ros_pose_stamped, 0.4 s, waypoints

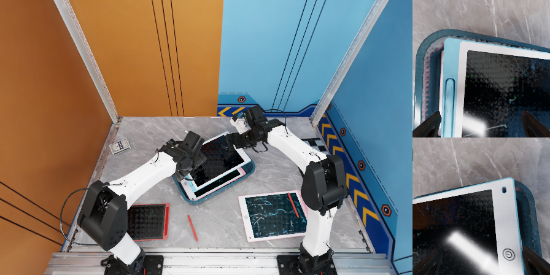R 439 -62 152, 32 50 -81, 42 -84 -35, 95. L 341 117 139, 47 -7 -88, 53 -77 35, 94. Camera -126 54 875, 64 0 -77, 0 -100 0
right_pose: {position: {x: 0.4391, y: -0.0622, z: 0.1516}, orientation: {x: -0.934, y: -0.174, z: -0.213, w: 0.226}}
right_gripper: {position: 0.0946}
left_pose: {position: {x: 0.3405, y: 0.1174, z: 0.1390}, orientation: {x: 0.916, y: 0.318, z: 0.217, w: 0.116}}
left_gripper: {position: 0.0943}

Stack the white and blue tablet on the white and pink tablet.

right_pose: {position: {x: 0.4183, y: -0.0680, z: 0.1530}, orientation: {x: -0.936, y: -0.168, z: -0.199, w: 0.236}}
right_gripper: {position: 0.0944}
left_pose: {position: {x: 0.3372, y: 0.0956, z: 0.1502}, orientation: {x: 0.914, y: 0.310, z: 0.222, w: 0.140}}
left_gripper: {position: 0.0937}
